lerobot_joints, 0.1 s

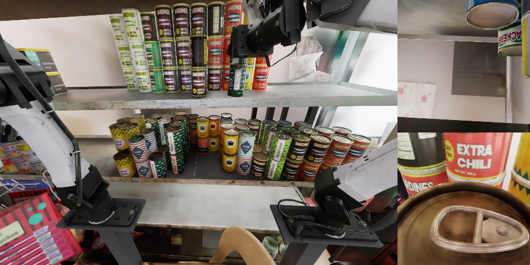R joints 59 64 79 -31 40 10, 258 -90 426, 93 31 -20, 31 -95 0, 53. L joints 96 95 82 -90 56 -76, 110 578 219, 83 -4 -55, 2 100 -4, 92. Camera -245 -5 407, 89 8 -46, 7 -100 -3
{"right_j1.pos": 58.9, "right_j2.pos": 63.8, "right_j3.pos": 79.3, "right_j4.pos": -30.6, "right_j5.pos": 40.0, "right_j6.pos": 9.7, "right_grip.pos": 58, "left_j1.pos": 96.2, "left_j2.pos": 94.9, "left_j3.pos": 81.6, "left_j4.pos": -90.4, "left_j5.pos": 55.7, "left_j6.pos": -76.4, "left_grip.pos": 100}

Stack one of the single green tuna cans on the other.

{"right_j1.pos": 59.0, "right_j2.pos": 63.8, "right_j3.pos": 78.7, "right_j4.pos": -31.5, "right_j5.pos": 40.0, "right_j6.pos": 10.2, "right_grip.pos": 13, "left_j1.pos": 96.2, "left_j2.pos": 94.9, "left_j3.pos": 81.6, "left_j4.pos": -90.4, "left_j5.pos": 55.7, "left_j6.pos": -76.4, "left_grip.pos": 100}
